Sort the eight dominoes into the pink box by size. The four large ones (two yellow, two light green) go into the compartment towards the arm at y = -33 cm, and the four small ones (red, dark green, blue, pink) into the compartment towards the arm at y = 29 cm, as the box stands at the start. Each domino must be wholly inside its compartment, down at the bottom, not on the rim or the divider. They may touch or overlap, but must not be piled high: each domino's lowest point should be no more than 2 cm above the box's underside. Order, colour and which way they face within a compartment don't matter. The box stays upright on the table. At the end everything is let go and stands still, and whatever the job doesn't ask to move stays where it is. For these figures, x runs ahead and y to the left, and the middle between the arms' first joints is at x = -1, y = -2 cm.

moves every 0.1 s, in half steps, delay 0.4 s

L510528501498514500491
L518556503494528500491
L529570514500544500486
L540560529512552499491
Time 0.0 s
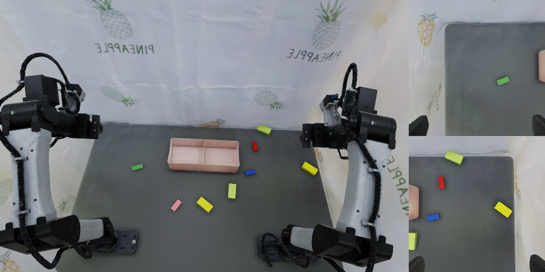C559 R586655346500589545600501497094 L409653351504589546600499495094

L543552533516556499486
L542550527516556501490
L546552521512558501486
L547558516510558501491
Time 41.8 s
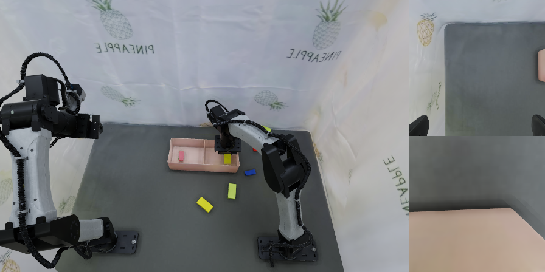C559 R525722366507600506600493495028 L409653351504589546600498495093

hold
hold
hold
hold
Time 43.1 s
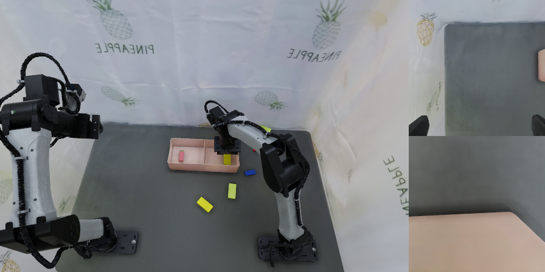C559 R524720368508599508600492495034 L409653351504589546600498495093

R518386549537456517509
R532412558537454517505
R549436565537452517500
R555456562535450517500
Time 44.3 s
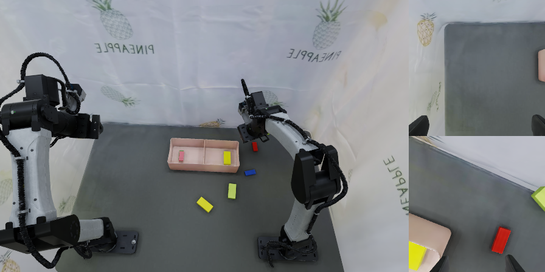C559 R546706382486594532591499542050 L409653351504589546600498495093

R531506542528436532500
R527516542526438532500
R528510546529442534500
R509486537528454528500
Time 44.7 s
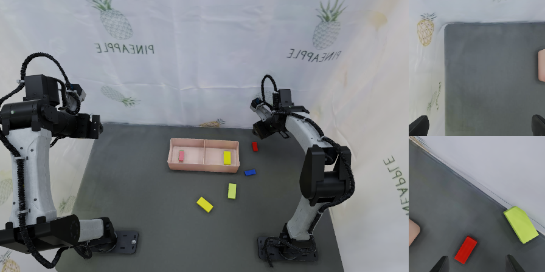C559 R558706387469588536579503561050 L409653351504589546600498495093

R504482532526460524500
R502482528526464522500
R506488530524466520500
R503488520517474519500
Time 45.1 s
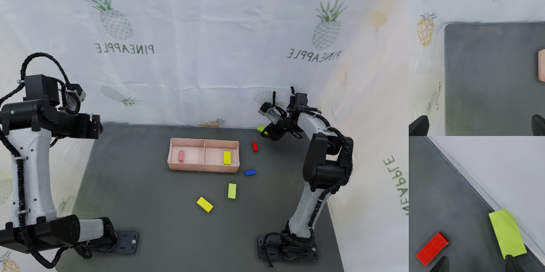C559 R566716392453583531564508576050 L409653351504589546600498495093

R507486516513480517500
R503480516515482517500
R501480518515482519500
R501482516513484519500
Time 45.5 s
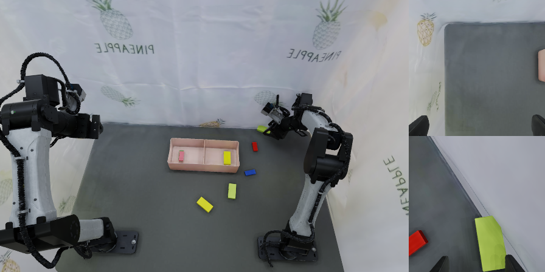C559 R568719396447579529554505584050 L409653351504589546600498495093

R501482514511486517500
R501480512511486517500
R501478514511486517500
R501478512511488517500
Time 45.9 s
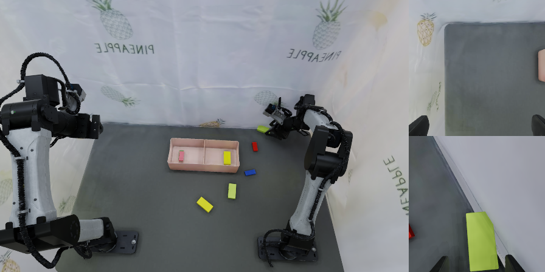C559 R570721397444578528548503587050 L409653351504589546600498495093

R499478508509490517500
R494474504507492518500
R492470507507494518500
R492468507507494516500
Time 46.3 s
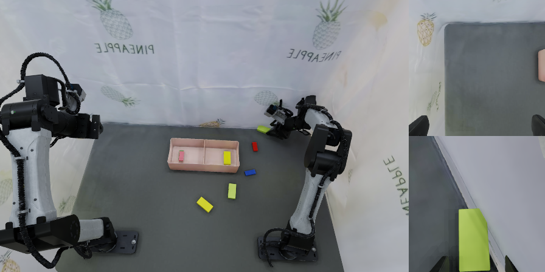C559 R572723399442577527545502589050 L409653351504589546600498495093

R492470505507496516500
R492470505507496516500
R492474505507496516500
R492478505505498512500
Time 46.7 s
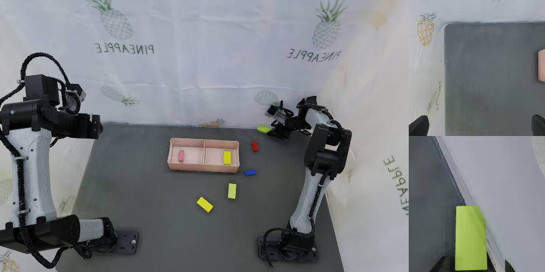C559 R572723399441576527543502590050 L409653351504589546600498495093

R492486503505498508500
R492496499
R496498498
hold
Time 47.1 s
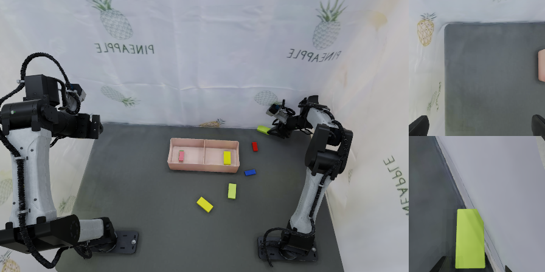C559 R572720400437573528542502591050 L409653351504589546600498495093

hold
hold
hold
hold
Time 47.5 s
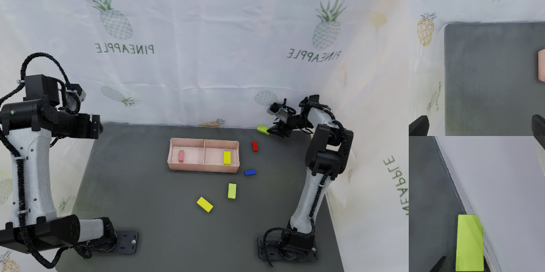C559 R571719400435571528542502591050 L409653351504589546600498495093

hold
R500512496
R498520494
R498522494
R500518500
R502516506
R503514508
R502516506
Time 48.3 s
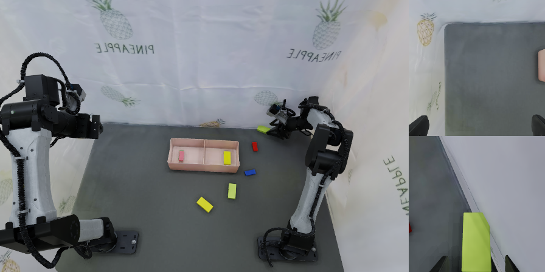C559 R571722397435571526542505591050 L409653351504589546600498495093

R502514506
R502510506
R503504510
R503504508
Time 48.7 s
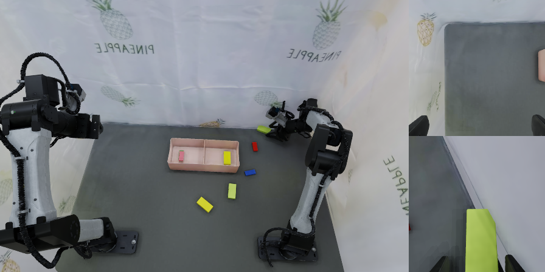C559 R570724397435571526542505591050 L409653351504589546600498495093

R503504508
R503504508
R500504506
R500506504
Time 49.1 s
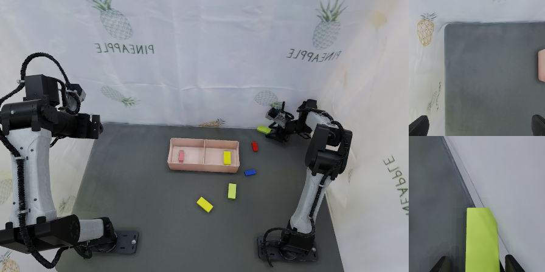C559 R570725397435571527542504591050 L409653351504589546600498495093

R500506500
R502504500
R502504498
hold
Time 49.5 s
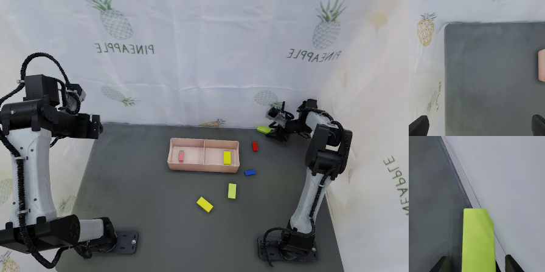C559 R571725398435571528542502591050 L409653351504589546600498495093

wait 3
R502502500498500500460
R502504500498500500460
R500502500498500500468
R500502502500500500473
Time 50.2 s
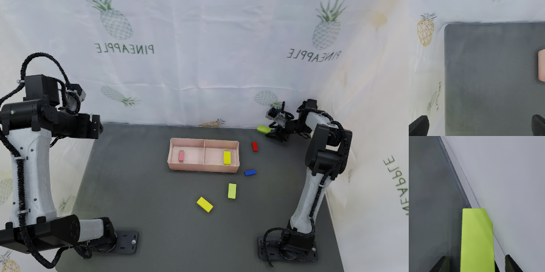C559 R571725398435571528542502591050 L409653351504589546600498495093

R500502502500500500473
R502502502500500500473
R500480502
R500458502
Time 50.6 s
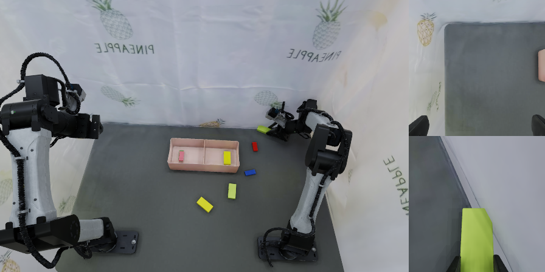C559 R571725398435571528542502591028 L409653351504589546600498495093

R500458502
R500462500
R500470498
R500472498
R500470500
R500472500
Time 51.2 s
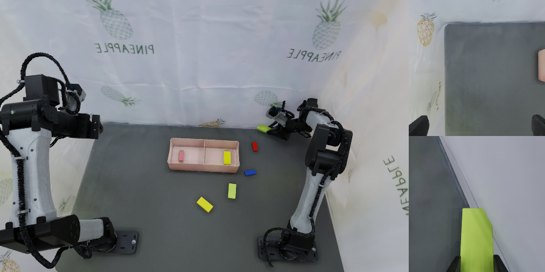C559 R571723398435571528542502591028 L409653351504589546600498495093

R500472502
R502472504
R500474504
R500476504
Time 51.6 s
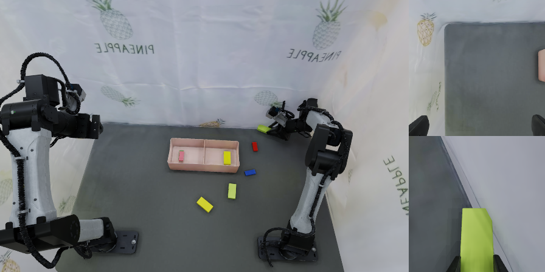C559 R571723397435571527542504591028 L409653351504589546600498495093

R500480504
R502486504
R500496502
hold
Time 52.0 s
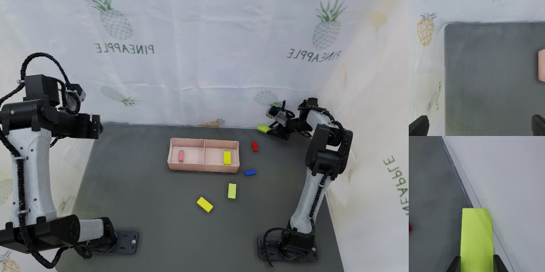C559 R571722397435571527542504591028 L409653351504589546600498495093

hold
hold
hold
hold
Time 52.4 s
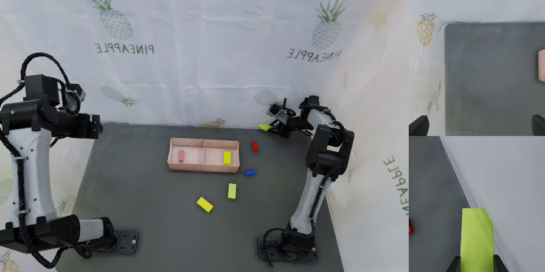C559 R571720398435571528542502591028 L409653351504589546600498495093

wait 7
R477484486498494496490
R452464470495488492490
R438452452491486491490
R427448439487484489490
R429454431483484489490
R436466427481486487490
R437472431483486487490
R435472437485486487490
R432472443489488487490
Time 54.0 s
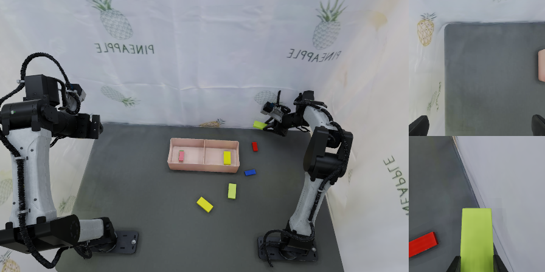C559 R561709393437574523534499594028 L409653351504589546600498495093

R432476445491488487490
R432486445493490486490
R432492445493490488490
R432502445493492488490
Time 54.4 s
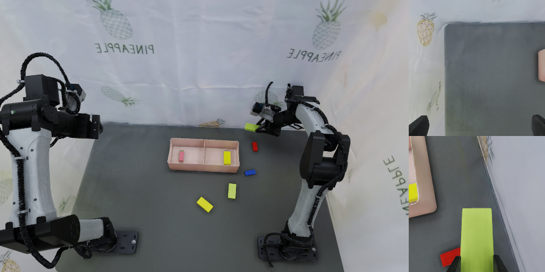C559 R550703386440578516525500597028 L409653351504589546600498495093

R432506447495492488490
R432510453497492488490
R431510461501492488490
R432518471505492490490
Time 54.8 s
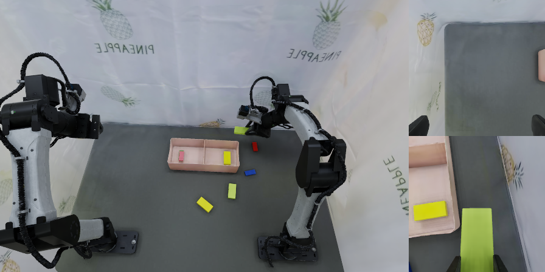C559 R537699378443581511517499599028 L409653351504589546600498495093

R432528477507494491490
R441546482506494494490
R447560490506496496490
R465568495502500496490
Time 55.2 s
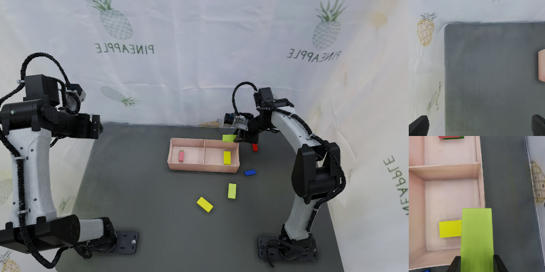C559 R525699370447584505508500600028 L409653351504589546600498495093

R480570496500502496490
R490570497496504496490
R494558500496504496490
R494558500496504496490
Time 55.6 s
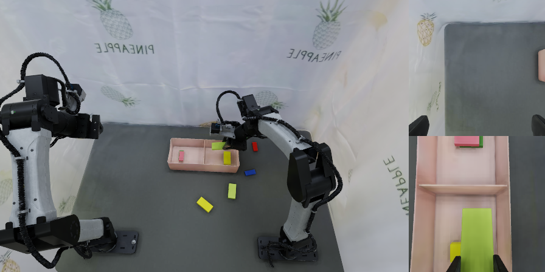C559 R516706365448586503503498600028 L409653351504589546600498495093

R494560500494502496490
R494564496494502496490
R494562496492502495490
R496558494494502494490
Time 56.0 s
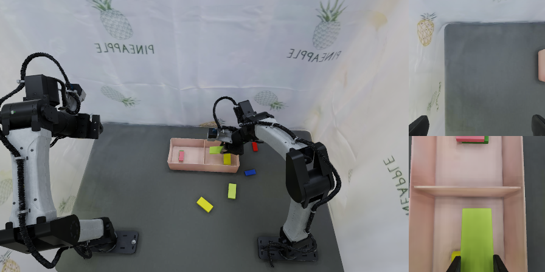C559 R516710364448586504504498600028 L409653351504589546600498495093

R494556494494502496490
R496556494494502496490
R496556494494502494490
R498550496494502494490
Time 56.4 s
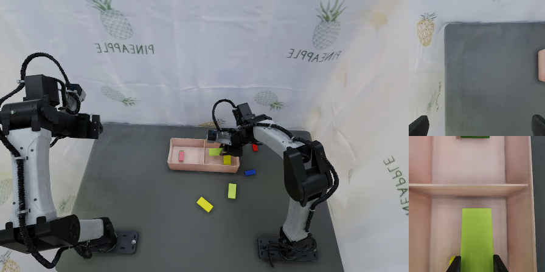C559 R515713364449586503504499600028 L409653351504589546600498495093

R498544496494502496490
R498542494494502496490
R500540494494502496490
R500540494494502496490
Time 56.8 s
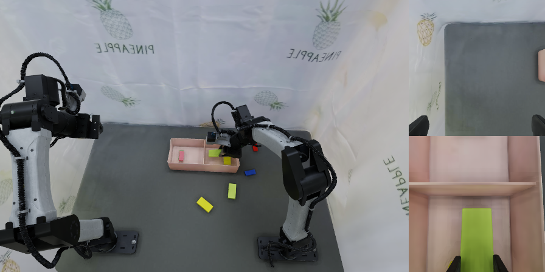C559 R515716363449586502504500600028 L409653351504589546600498495093

R500540494494502496490
R500534494494500496490
R500522496
R498506502
